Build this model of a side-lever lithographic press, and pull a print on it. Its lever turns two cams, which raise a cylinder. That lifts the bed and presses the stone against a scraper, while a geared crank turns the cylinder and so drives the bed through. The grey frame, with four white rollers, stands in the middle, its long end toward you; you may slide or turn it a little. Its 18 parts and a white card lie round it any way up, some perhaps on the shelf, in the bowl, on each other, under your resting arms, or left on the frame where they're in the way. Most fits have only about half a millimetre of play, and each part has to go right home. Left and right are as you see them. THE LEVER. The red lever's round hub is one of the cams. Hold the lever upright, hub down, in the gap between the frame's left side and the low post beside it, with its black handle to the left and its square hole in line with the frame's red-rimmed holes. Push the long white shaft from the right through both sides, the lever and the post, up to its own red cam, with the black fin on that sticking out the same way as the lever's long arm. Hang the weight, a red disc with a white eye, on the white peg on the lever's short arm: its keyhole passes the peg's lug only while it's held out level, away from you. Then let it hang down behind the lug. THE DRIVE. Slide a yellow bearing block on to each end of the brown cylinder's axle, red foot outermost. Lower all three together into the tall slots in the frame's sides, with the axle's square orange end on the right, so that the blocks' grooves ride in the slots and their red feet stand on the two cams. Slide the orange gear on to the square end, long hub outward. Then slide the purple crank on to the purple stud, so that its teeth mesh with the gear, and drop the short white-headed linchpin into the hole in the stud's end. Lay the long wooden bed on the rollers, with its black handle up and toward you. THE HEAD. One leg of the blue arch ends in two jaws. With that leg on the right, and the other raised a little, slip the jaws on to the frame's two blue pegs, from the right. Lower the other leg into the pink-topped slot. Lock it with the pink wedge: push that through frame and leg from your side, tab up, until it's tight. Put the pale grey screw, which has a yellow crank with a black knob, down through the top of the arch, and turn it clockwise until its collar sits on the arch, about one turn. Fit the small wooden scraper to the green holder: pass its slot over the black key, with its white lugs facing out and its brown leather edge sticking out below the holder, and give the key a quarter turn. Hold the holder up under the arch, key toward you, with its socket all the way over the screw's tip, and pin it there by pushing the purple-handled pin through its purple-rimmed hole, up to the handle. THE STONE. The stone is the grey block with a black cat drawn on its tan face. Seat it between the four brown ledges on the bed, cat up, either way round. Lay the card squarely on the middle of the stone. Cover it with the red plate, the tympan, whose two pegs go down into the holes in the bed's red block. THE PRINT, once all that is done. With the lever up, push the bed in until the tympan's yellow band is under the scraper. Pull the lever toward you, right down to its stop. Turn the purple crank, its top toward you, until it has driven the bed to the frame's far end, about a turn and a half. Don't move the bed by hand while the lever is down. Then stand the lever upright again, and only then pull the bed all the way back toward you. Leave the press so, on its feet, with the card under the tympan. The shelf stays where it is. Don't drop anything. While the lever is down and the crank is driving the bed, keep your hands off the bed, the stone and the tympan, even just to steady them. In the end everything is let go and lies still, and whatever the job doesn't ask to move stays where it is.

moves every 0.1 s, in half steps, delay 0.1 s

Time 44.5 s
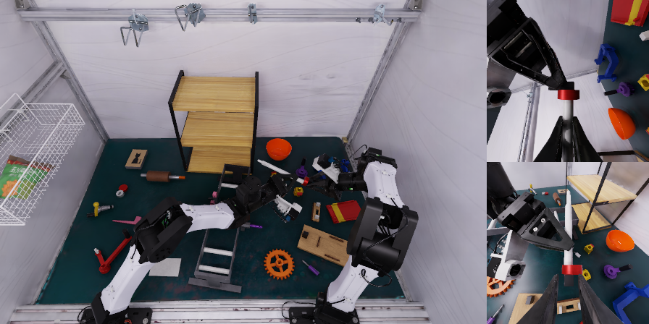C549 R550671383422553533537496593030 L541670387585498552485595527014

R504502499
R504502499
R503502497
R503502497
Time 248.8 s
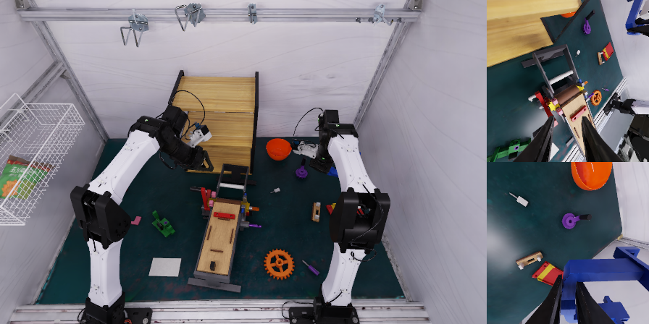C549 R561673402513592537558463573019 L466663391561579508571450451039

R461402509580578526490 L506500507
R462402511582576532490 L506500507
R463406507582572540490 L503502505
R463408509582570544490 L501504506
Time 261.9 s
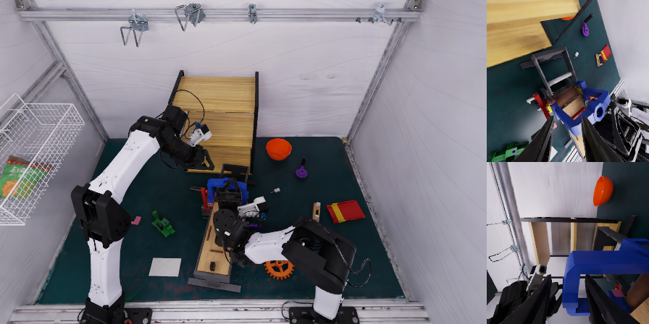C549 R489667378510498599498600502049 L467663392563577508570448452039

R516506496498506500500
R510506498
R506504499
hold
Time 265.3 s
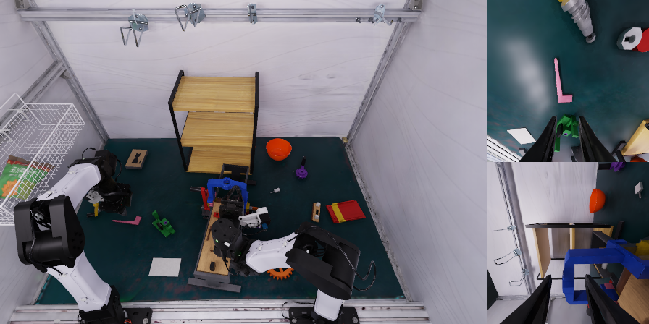C549 R491667371514499599497600502049 L388702372503600505514494599032

L491530478491494506500
L493520479491494504500
L494512483493496504500
L493512481493496504500
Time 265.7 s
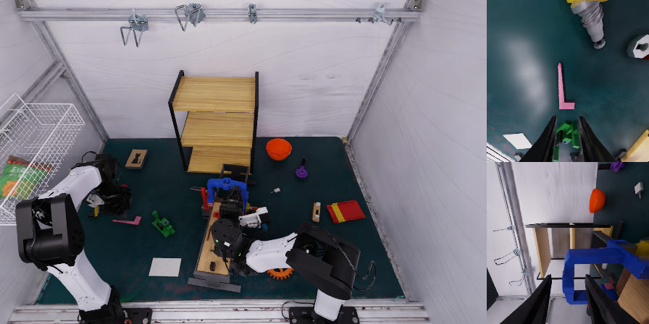C549 R491667371514499599497600502049 L388704372503600505513495599032

L493510481493496504500
L493510481491496504500
L496508482493496504500
L496506484493498504500
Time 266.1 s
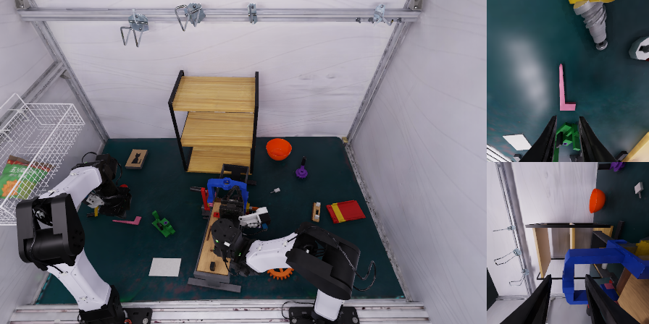C549 R491667371514499599497600502049 L388704371502600504512496599032

L499504486494498501500
L500502492
L501500496
hold
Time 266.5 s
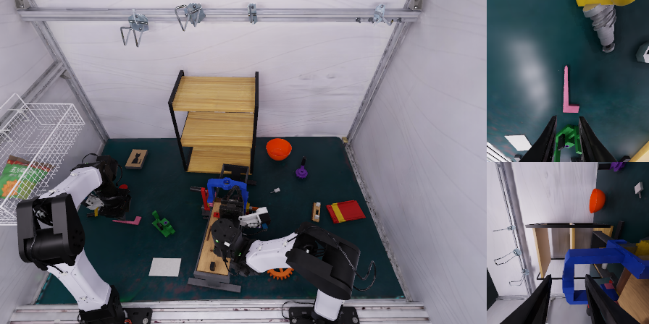C549 R491667371514499599497600502049 L387705370501600502511498599032

hold
hold
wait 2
L499516506504502501500
L499532513507502503500
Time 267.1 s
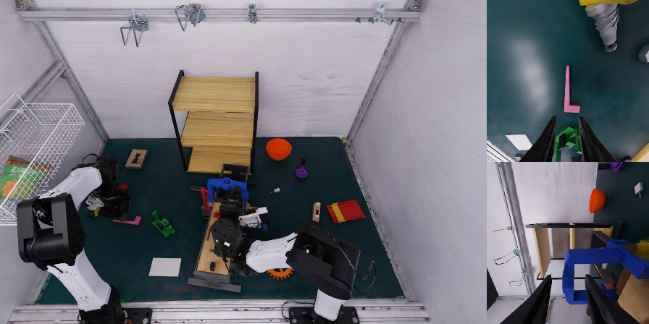C549 R491667371514499599497600502049 L388706369501600501511499599032

L499546513507502503500
L498548517507502503500
L497546513507502503500
L498544509504502501500
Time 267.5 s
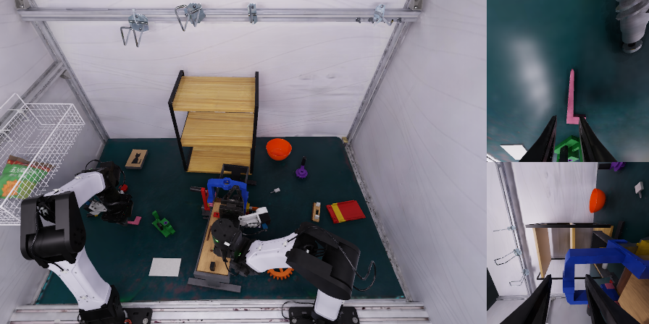C549 R491667371514499599497600502049 L388714368501600500511500599032

L498528511
L499512515506502501500
L500502516507502503500
L499502515506502501500
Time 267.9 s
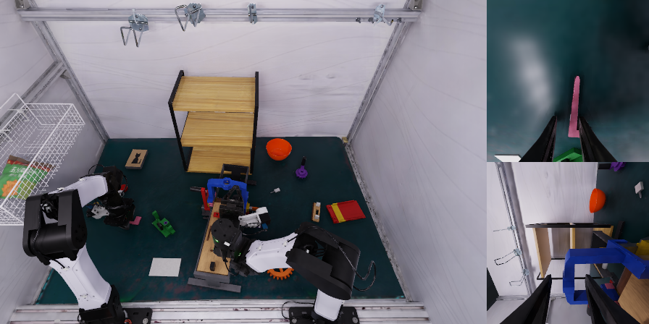C549 R491667371514499599497600502049 L388716367501600499511501599032

L497502515506502501500
L497502515507502503500
L500500516507502503500
L500502516506502501500
L497502515506502501500
L497500515507502503500
L497500515507502503500
L499502513
L496502511
L496500511
L496500511
L496502511
L496502511
L496500511
L496500511
L496500511
L496502511
L500502508502500500500
L504504507500500498500
L505506511
L504510518
L504508516
L505508513
L506508509
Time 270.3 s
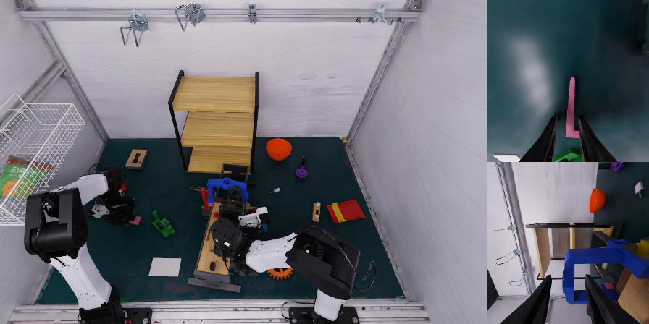C549 R491667371514499599497600502049 L388716369501600498512502599032

L506508507
L506508507
L506508507
L506508507
L506508507
L506508507
L506508507
L506508507
L506508507
L506508507
L506508507502500500468
L506508507502500500468
L508504506501500498488
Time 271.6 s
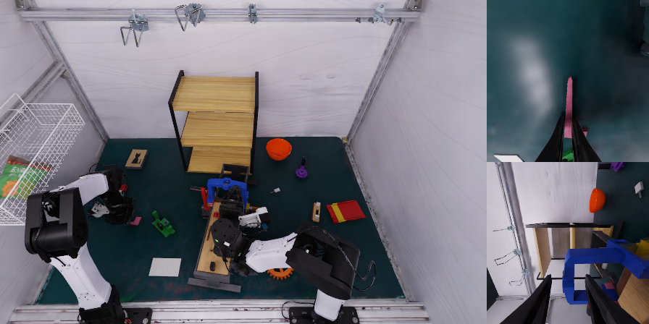C549 R491667371514499599497600502049 L387716369500600498512502599009

L508504506501500498492
L508504506501500498492
L508504506501500498492
L508504506
L508504506
L508504506
L508504506
L508504506
L508504506
L508504506
L508504506
L508504506
L508504506
L508504506
L507504504
L507504504
L505492497500500498492
L504480489495502497492
L511468487496506493492
L520456489497510488492
L533440484498518482492
